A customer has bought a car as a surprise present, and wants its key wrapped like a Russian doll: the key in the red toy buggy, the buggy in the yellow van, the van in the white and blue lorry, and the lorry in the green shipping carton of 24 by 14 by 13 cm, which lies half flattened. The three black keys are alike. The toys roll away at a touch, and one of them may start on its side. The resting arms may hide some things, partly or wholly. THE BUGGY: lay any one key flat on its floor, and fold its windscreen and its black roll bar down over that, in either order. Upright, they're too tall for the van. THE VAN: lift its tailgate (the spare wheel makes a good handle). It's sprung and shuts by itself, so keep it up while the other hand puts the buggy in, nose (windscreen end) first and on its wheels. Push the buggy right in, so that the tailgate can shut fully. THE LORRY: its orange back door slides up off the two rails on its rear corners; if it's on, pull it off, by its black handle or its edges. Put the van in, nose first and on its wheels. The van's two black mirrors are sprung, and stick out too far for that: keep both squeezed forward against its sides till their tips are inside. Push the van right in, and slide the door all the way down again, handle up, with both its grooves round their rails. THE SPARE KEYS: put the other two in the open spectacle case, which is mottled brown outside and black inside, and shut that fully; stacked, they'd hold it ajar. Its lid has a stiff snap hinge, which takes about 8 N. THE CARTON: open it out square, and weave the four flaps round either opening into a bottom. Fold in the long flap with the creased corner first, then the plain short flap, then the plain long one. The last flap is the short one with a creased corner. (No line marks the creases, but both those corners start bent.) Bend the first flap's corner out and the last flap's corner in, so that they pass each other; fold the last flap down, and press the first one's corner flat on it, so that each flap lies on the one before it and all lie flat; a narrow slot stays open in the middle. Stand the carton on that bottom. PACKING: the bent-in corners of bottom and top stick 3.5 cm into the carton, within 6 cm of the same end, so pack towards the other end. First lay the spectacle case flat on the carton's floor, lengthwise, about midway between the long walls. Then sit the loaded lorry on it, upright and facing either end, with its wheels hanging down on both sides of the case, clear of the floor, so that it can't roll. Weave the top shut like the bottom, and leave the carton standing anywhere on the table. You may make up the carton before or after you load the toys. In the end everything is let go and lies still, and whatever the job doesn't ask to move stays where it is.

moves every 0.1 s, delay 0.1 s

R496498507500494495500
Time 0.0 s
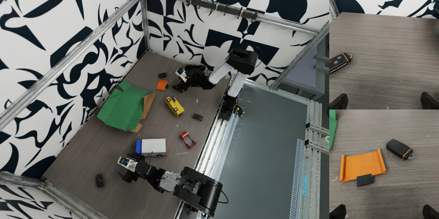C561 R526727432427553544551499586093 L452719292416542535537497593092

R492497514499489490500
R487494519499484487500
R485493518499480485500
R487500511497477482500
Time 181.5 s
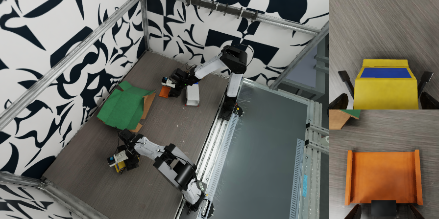C561 R515736415452586516531500595056 L449730295450582473451499587091

R502503499
R502502499
R502502499
R502502499
R502502499
R502502499
R502502499500500499460 L499499500500500501460
R502502499500500499460 L499499500500500501460
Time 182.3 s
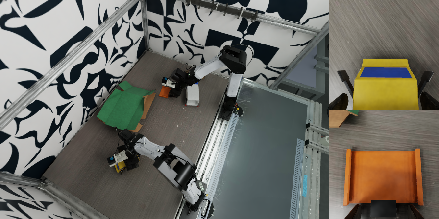C561 R515737415453587516531500595047 L449730295450582473451499587083

R502502500500500499477 L499499500500500501471
R502502499500500499487 L500499500500500500487
R502502499500500499487 L500500500500500500487
R502502499500500499487 L500499500500500500487
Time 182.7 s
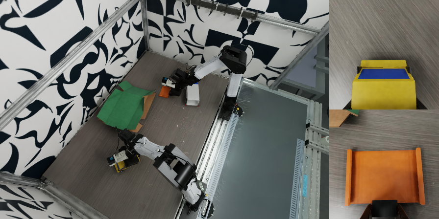C561 R515737415453587516531500595029 L449730295449582473452499588058

R502493493499501500490
R502484486
R503484473499505500490
R503485461500509500490
R501487460500510501490
R504491462500514501490
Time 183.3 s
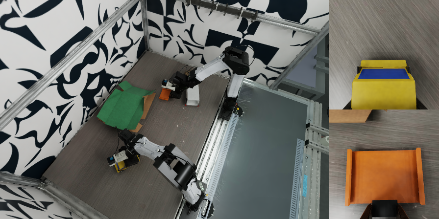C561 R516735406454587515532500595029 L449730295449582473452499588058

R505492466500517501490
R505491468501517502490
R504490466501517503490
R502489467501518503490
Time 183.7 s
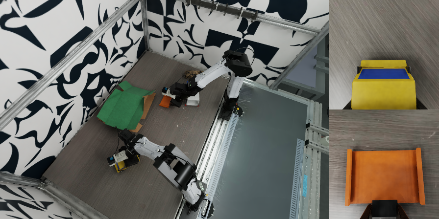C561 R517736392457588519540500592029 L449730295449582473452499588058

R499487470501517504490
R497489468501517504490
R499494470502518503490
R501497478502515502490
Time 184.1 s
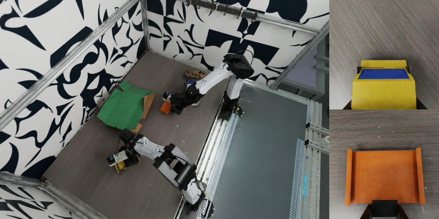C561 R517734380458588523549501587029 L449730295449582473452499588058

R501502490502512502490
R500506501502510502490
R498504504503508502490
R497501504503506502490
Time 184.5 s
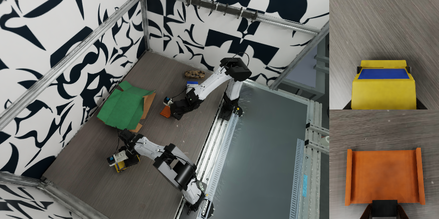C561 R518736374460588526556500583029 L449730295449582473452499588058

R499500503502504501490
R500499501501503501490
R501499501501502500522
R501499501501502500522
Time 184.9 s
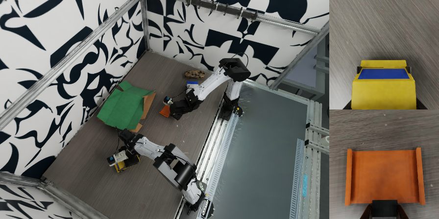C561 R517737375459587528557500582029 L449730295449582473452499588058

R501499501501502500516
hold
hold
hold
R502494500505502506500
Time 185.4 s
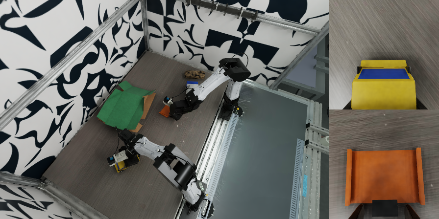C561 R517737375460587528558501582049 L449730295449582473452499588058

R504489499509502512500
R504489499513502517500
R503488499515502520500
R499488501515502522500
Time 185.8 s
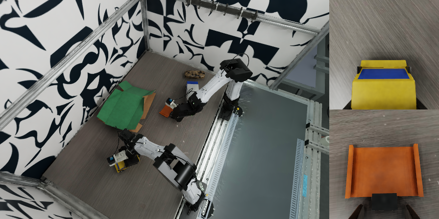C561 R519737374452581535558499582049 L449730295450582473452499588058

R498488502515502524500
R497489502515502524500
R496490502515503524500
R493491503514503522500
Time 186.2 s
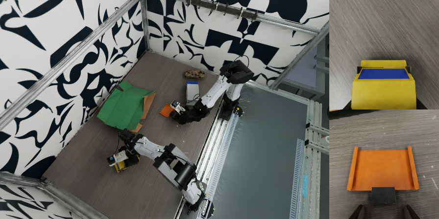C561 R520736373438564545558499582049 L449730295450582473452499588058

R493493503513502520500
R494495505509502513500
R494498506506502508500
R495500507504501504500
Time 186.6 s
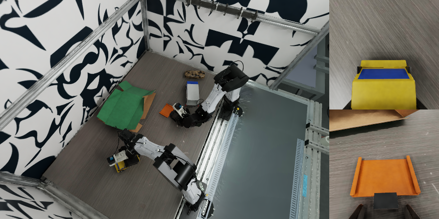C561 R519736374429548551559500581049 L449730295450582473452499588058

R496501507503501503500
R499501505
R500501504
R501501504
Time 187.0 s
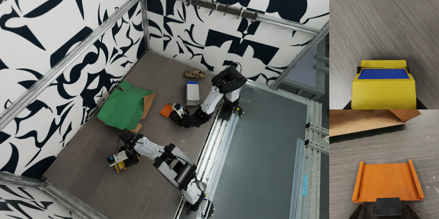C561 R517736374427544552559501581049 L449730295450582473452499588058

R502501504
R502501504
R502501504
R502501504
R502501504
R502501504
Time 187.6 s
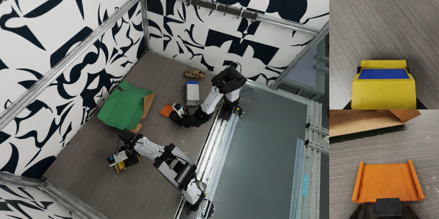C561 R517736374427544552559501581049 L449730295450582473452499588058

R501501503
R501501502
R501501501
hold
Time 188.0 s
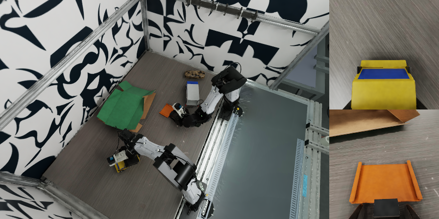C561 R517736375427544553559501581049 L449730295450582473452499588058

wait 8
R500501501
R499502501
R499502501500500499465
R499502501500500499465
R500502501500499498481
R500502500500499498487
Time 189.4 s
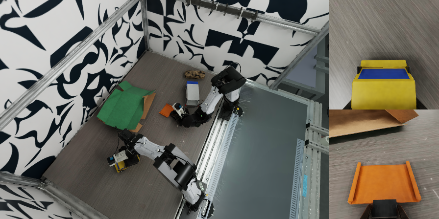C561 R517736375427543554560500580029 L449730295450582473452499588058

R500502500500499499487
R500502500500499499487
R500488500 L503489502500502500490
R500474500 L506477505500503500490
R502460504499499495490 L516477512500510499490
R501449505496499493490 L523478520502515499490
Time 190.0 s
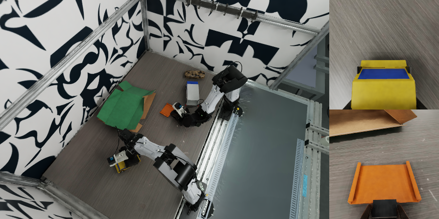C561 R518735376428544554559498580029 L450730294451583472452501588058

R499456504496499493490 L522484522503516500490
R503461507495500489490 L527494521502518498490
R511468512495500483490 L529501520501519497490
R512470513494501483490 L527501519501518498490
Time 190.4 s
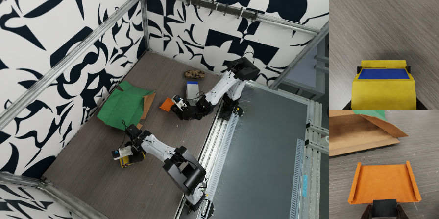C561 R518721379433551553560495580029 L458725300449584480466502594058

R514466517491504484490 L528498524503520499490
R518468519490506483490 L529496527504521499490
R518475516491505485490 L523496523504518500490
R521474519489507486490 L526497526504520500490
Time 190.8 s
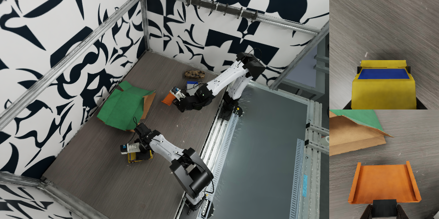C561 R521712385446564554563489577029 L468725305450586489485504599058

R524474521487509485490 L529498527504522499490
R518476517489508489490 L524498523504518500490
R519474518488510491490 L527497525504519500490
R522476520487511490490 L529497527505521500490
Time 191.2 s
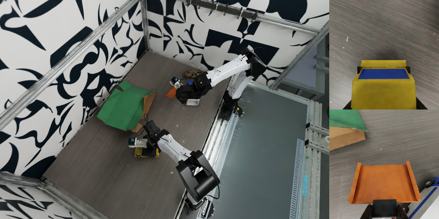C561 R526707393462576553568485571029 L476725311451587499504503600058

R517478514488509493490 L523497522504517500490
R518478518487511494490 L527497525505520499490
R521481519486512492490 L529497527505521500490
R516483513488510495490 L523497522505517500490
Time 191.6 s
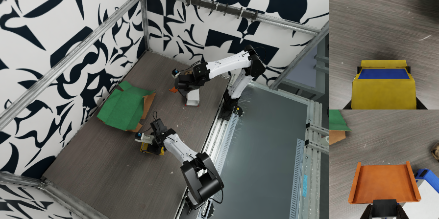C561 R531702401476584548575485564029 L484725317453588508522503598058

R516483517487512495490 L529497526505520500490
R519486516485513493490 L530497528505522500490
R514488511487510495490 L523497522505517500490
R516487515486512496490 L529497526505520500490
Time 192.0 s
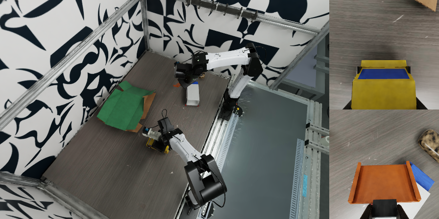C561 R535699409489590541582486555029 L493726322456588517540503591058

R518488515485512496490 L531496528506522500490
R512489510487509497490 L524496523506518500490
R513489514486511498490 L529496526506520500490
R515490514484512497490 L531495528507522500490
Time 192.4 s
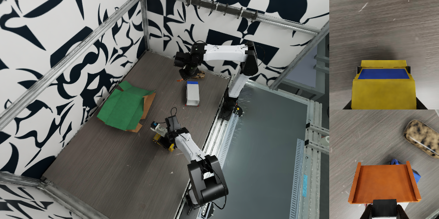C561 R540697416499595531589487543029 L502726328461589525557502582058

R516489518482514498490 L538496532507526500490
R519489521481516498490 L543496535507528500490
R519492518480515500490 L543495536508529500490
R517493515479514502490 L542496536508528500490
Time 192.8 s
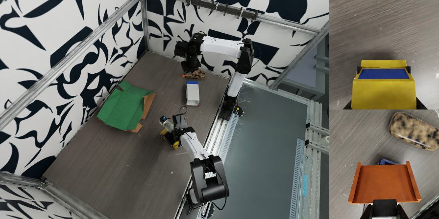C561 R545696425507598516595489528029 L512726335468588534574501567058

R516495514479514505490 L542496537508529500490
R514495514479514507490 L543498537507529500490
R511498512479514510490 L544498539508529500490
R508500512479513512490 L544494542509530500490
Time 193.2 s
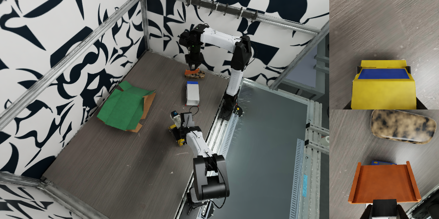C561 R551697434506600496599494510029 L524727341478588542590501544058

R505505508479511512490 L544490544511530499490
R502509505479510512490 L545489545512530499490
R497516498482506508490 L545489545512529499490
R494521493485503505490 L545491543511528499490
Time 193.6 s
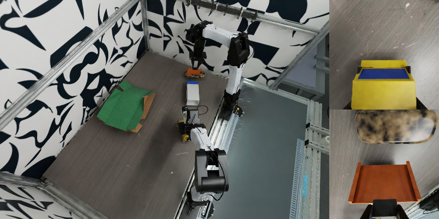C561 R556702441498597477600501494029 L536727349490587548598501519058

R493516490489500504490 L534490535510521499490
R492516489491499503490 L526490533510516498490
R492514491493499502490 L519490531509511498490
R493515491494499501490 L517491532509509498490
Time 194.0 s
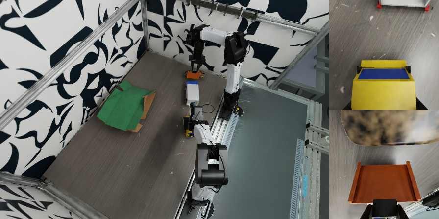C561 R556710440497594466600500491029 L543727355498586551600502501058

R494514491494499501490 L517492530509508497490
R494507492496499502490 L515492528509507497490
R493500493497499503490 L513492527508506497490
R493496493498499503490 L512491527508505497490
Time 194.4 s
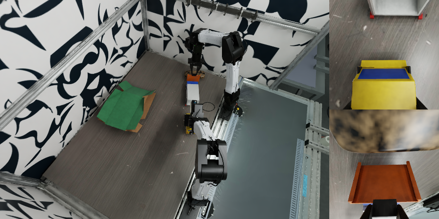C561 R556715439499593463600498491029 L545728360499586551600503497058

R494495492498499503490 L512490526508504497490
R494495492498499502490 L512491524508504496490
R495495492497499502490 L512493524507504496490
R495494492497499502490 L512493522507504497490
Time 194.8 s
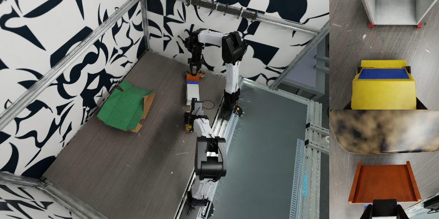C561 R556716439499593463600498492029 L545728363500585552600503496058

R495494492497500502490 L511493520507504497490
R495494492497500502490 L511492516507504497490
R495494492497500502490 L511492515507504497490
R495494492497500502490 L511492515507503497490
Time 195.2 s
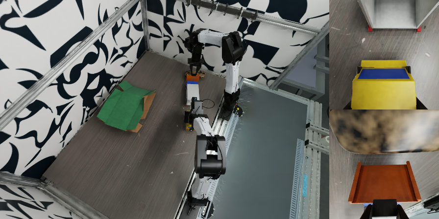C561 R556716439499593463600498492029 L545728365500585553600503496058

R495494492497500502490 L511492515507503497490
R496494493498500502490 L511492515507503497490
R498495495 L510492515507503497490
R500495497 L510492515507503497490
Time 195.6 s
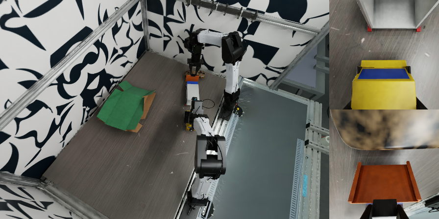C561 R554715438497592462600500492029 L546728365500585553600503496058

R501496498 L509492515506503497490
R501496498 L508492514506503497490
R501496498 L508493514506503497490
R501496498 L507493512506503497490
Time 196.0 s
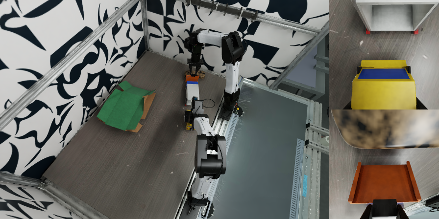C561 R554715438497592462600500492029 L546728366501585553600502495058

R501496498 L507494512505502497490
R501496498 L507493512506502498490
R501496499 L506494512506502498490
R501496499 L506493512506502498490
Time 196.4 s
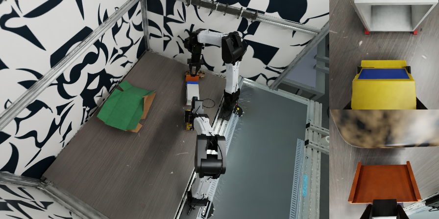C561 R554715438497592461600500492029 L546728366501585553600502495058

R500497500 L506493512506502498490
R500497500 L506494511505502498490
R500497500 L506494511505502498490
R500497500 L506494511505502498490
R500497500 L506494511505502498490
R500497500 L506494511505502498490
R500497500 L506494511505502498490
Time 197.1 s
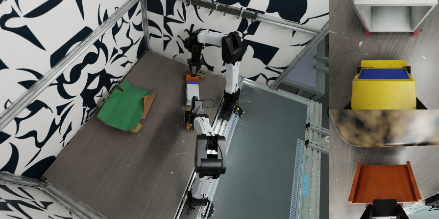C561 R554715437497592461600499492029 L546728366502584554600501495058

R500497500 L505494509505502498490
L504496506503501499490
L502497503
L502498502
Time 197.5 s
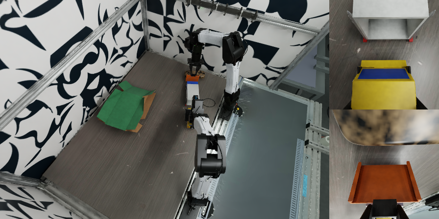C561 R554714437497592462600500492029 L547726368503582556600500494058

L501498502
L501498502
R499504497 L502498507
R499507494501499499490 L503499511
R498508493 L503499513
R497506497 L503500508
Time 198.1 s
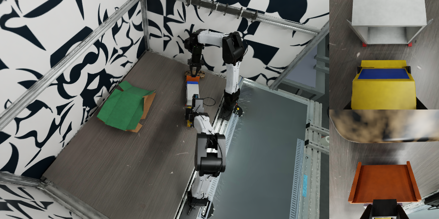C561 R555715435498592460600499493029 L548726371503582557600500493058

R496505501504500501490 L502501505
R497506502504501500490 L502502505
R497507501504501500490 L502502506499499500490
R497507501504500500490 L501502506
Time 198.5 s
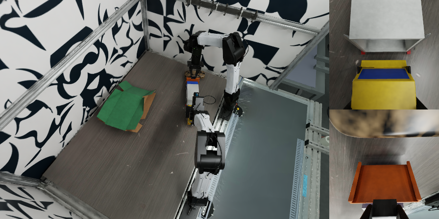C561 R554716433499592461600499494029 L549726374504581558600500493058

R497507501504500500490 L501502505
R497505503504500500490 L500502502
R497504504503501500490 L500502500
R498503505503501500490 L499502498
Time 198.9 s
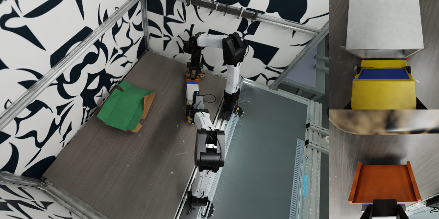C561 R554717432499592461600499494029 L549726376504581558600500493058

R499503505 L499502498
R499503505 L499502498
R499503505 L499501498
R499502504 L499501498
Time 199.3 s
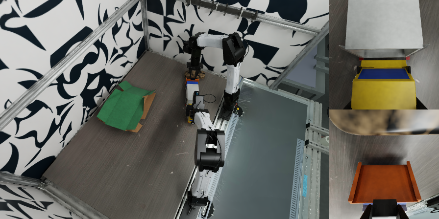C561 R554717432499592462600499494029 L549726376504581558600500493058

R500502504 L499501498
R500502503 L499501498
R500502503 L499501498
R500502503
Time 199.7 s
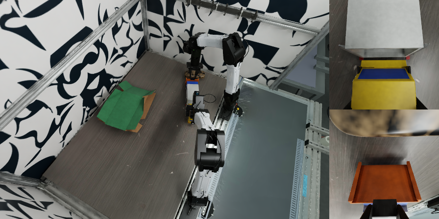C561 R553718432498593462600499493029 L549726375504582558600500493058

R500502503
R500502503
R500501503
R500501503
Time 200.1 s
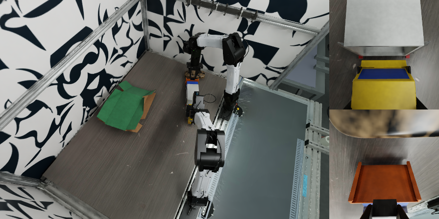C561 R554718433498593462600499493029 L549726375504582557600500493058

R500501502
R500501502
R500500502
R500500502
R500500502
R500500502
R500500502
R500500502
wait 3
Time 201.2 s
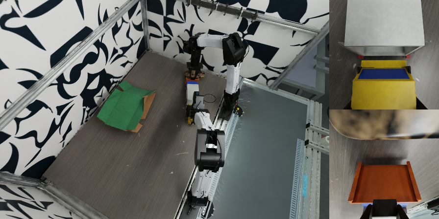C561 R554718433499593463600499493029 L549726375504582557600500494058

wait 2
L500500504
L501500507
L501500512
L501503514
L501506514
L501507513
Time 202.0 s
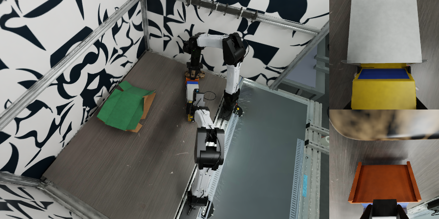C561 R554718433499593464600499493029 L550725380504581559600500494058

L501507512
L501506510
L501505508
L500505504
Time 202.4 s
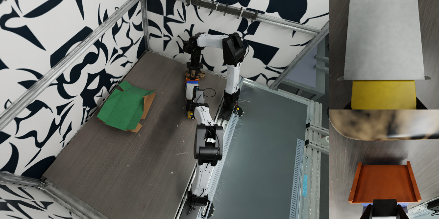C561 R554718433499593464600499493029 L550726384504581558600500494058

L500504505
L501504507
L501503509
L501503509
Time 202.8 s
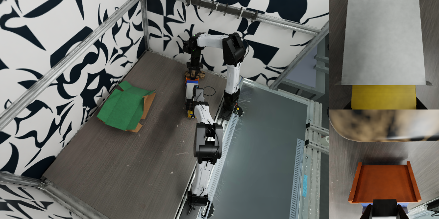C561 R554718433499593464600499493029 L550726386504582557600500494058

L500503505
L500503502
L500503500
L500503500
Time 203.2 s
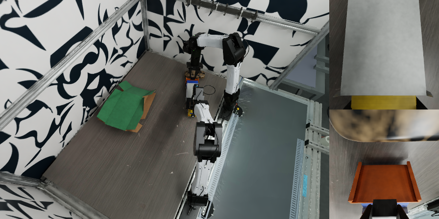C561 R554718433499593464600499493029 L550726388504582558600500494058

L500503500
L500503500
L500503500
L500503500
L500503500
L500502500
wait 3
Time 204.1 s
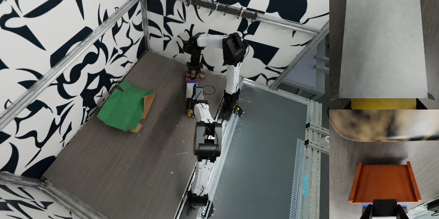C561 R554718433499593464600499493029 L550727388504582557600500494058

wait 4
L500500499500499500527
L500500499500499500527
L500500499500500499519
L500503497
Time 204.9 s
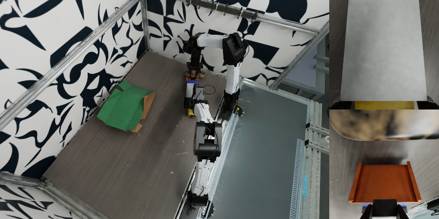C561 R554718433499593464600498493029 L550726389504581558600500494083

L500505496
L499505495
L498508484502499500500
L497512473507499500500
L496515462510499499500
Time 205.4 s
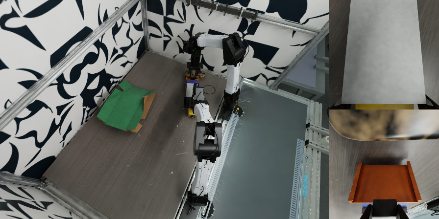C561 R554718433499593464600498493029 L550727388504580560600500494083

L497507464515500499500
L498496473520500498500
L498492476522500498500
L499490487517500498500
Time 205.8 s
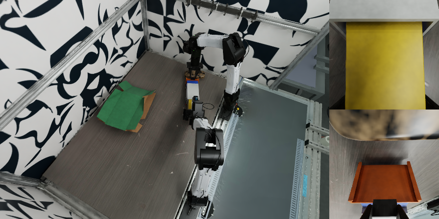C561 R554718433499593464600498493029 L549734374504575566600500494083

L499490487516500499500
L498491487515499499500
L498496479513499499500
L498497485509500499500
